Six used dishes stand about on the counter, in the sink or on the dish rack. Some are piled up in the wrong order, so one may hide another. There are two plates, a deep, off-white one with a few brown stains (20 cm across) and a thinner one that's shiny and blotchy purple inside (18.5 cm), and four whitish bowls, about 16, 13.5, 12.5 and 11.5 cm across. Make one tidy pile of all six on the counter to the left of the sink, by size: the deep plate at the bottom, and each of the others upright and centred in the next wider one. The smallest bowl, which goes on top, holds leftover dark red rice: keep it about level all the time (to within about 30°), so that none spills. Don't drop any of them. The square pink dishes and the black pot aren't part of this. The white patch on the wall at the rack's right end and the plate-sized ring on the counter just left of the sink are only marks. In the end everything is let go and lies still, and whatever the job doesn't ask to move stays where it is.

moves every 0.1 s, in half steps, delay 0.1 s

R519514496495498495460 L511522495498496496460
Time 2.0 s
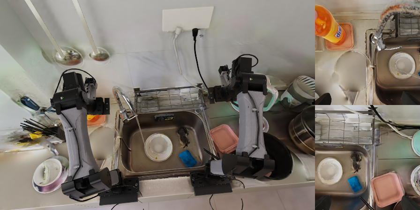C555 R563647365495588548600500509092 L428648351497588548600500507092

R537528494489498491460 L519544490497494492460
R560544489484496486460 L526554487497490488472
R572556486478494483462 L527542489503490488493
R574560486476490481472 L527528495507488489500
R574558486476488479490 L531536494508486487500
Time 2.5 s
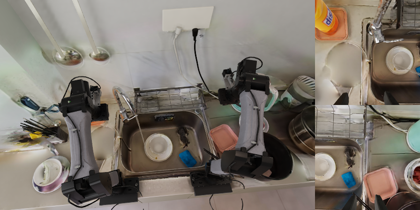C555 R572653363500591541600496509021 L431659348501591541599494511047

R572556484476488479500 L537548494506486485500
R574554486478488479500 L541558491504486482500
R576554489478488479500 L541558493504484480500
R578554489480488480500 L541558497506482481500
R580556489480488480500 L543558497507482479500
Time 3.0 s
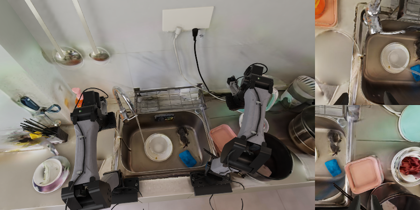C555 R585664361508596528598488515016 L437673344505593537597488519047

R578556489480488480500 L545556497507484479500
R578556491478490479500 L546556499507484477500
R578558491478490479500 L546556499507484477500
R578558489480490480500 L546558499507482477500
R576562489480490482500 L548558500507482477500
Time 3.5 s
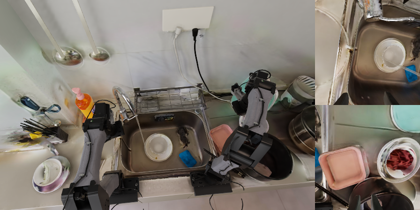C555 R598675359517597516596480521016 L444689340511594534593479529047

R576564489482492482500 L548556502507482477500
R569566492484492484500 L548556504505482476500
R565566493485494486500 L548556504505482476500
R557572499489494489500 L546552505505484478500
R550580502493496491500 L545548507504484480500
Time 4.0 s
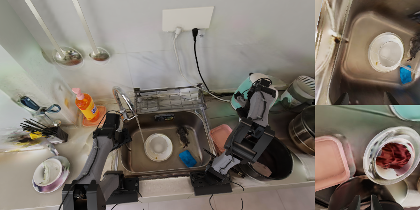C555 R610687357525597507593474527016 L451705337517593531588471538047

R542576501495496493500 L539534511506486483500
R532548502497498494500 L541542511504486482500
R524520503 L545554507498484482500
R516506500 L552566504494484481500
R509506495 L556566506494482483500
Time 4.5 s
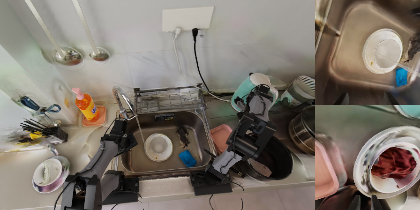C555 R615697358527596506592472529016 L458717335521593530583467545047

R507506491 L557562513496480483500
R505508489 L556560519496480485500
R503508488 L554562522495478489500
R503508488 L553562526497480492500
R503508488 L547562528499480492500
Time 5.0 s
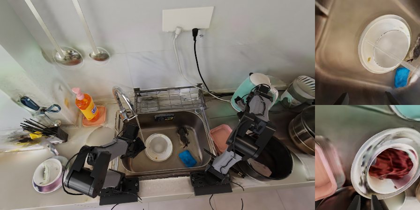C555 R616697359528596507591471529016 L468732334525594522577467555047

R503508488 L539556529501482492500
R503508488 L527538525505484495500
R503508488 L521532525506488497500
R503508488 L517528524506492497500
R503508488 L512532518504494498500
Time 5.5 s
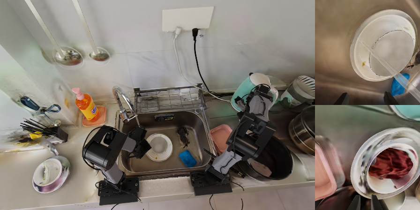C555 R616697359528596507591471529016 L475742336526594521572466561047

R503508490 L510528515
R501506494 L512520518506496501500
R498504496 L510516515
R498504496 L508516515
R498504496 L508516515
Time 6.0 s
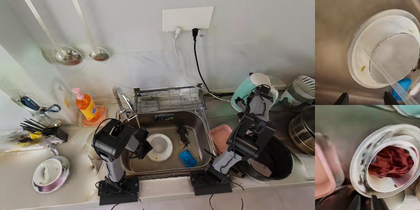C555 R616697358529596506591471529016 L476748337526594522571466562047

R498504496 L508516515
R498506496 L508512515
R498504496 L508504517
R498504496 L506500517
R498502496 L506500515
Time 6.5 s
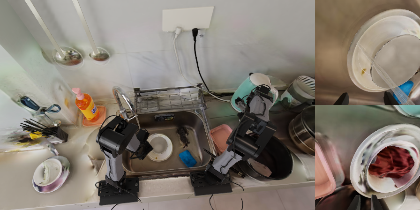C555 R616698358529596506591471529016 L476750337526594522570466562047

R498502496 L505500511
R498502496 L505500511
R498502496 L505502511
R498504496 L505502509
R498502498 L503502508
R498502498 L503502508
L503502508
L503502508
L501502508
L503502508
L503502508
L503502508
R504508504 L507516511500500500500
R505518507500500498500 L512532516500500498500
R509526509 L514538516
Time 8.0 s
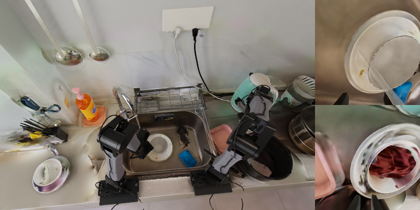C555 R616699358528596505591472530016 L477751338526594523570465562047

R509528511500500496500 L518534518503500494500
R512526516503500492500 L520526520505500493500
R514524518503500492500 L522524523505500493500
R512516518505498493500 L518516516503500492500
R508508517505498495500 L518514514503500492500
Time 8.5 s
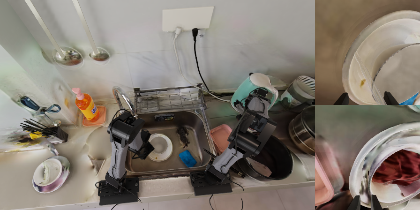C555 R617704358529596502591472530016 L478759340526594523570466563047

R504500515505498495500 L517512510503500494500
R503498512504498496500 L517516508501500494500
R503498510 L515512506
R501500510 L513512506
R501500510 L513514506501502494500
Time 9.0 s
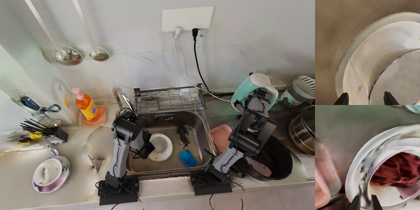C555 R618705358530595503591471530016 L479761342527593524569464562047

R501500510 L514518504499502494500
R501500510 L514514502499502494500
R501500510 L514506502499502494500
R499500508 L512500501499502494500
R499500506 L512502499
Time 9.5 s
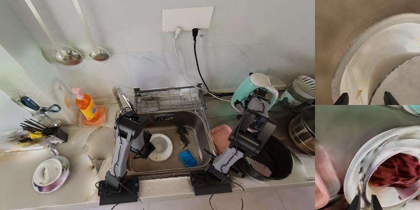C555 R618705359530595503591470530016 L480764343528593525569463562047

R497500506 L510502497
R497500506 L510502497
R497500506 L509502495
R498500504 L509502495
R498500504 L509502495
R498500504 L509502495
R497498506 L509502495
R497498506 L508502497
R498500504 L506502497
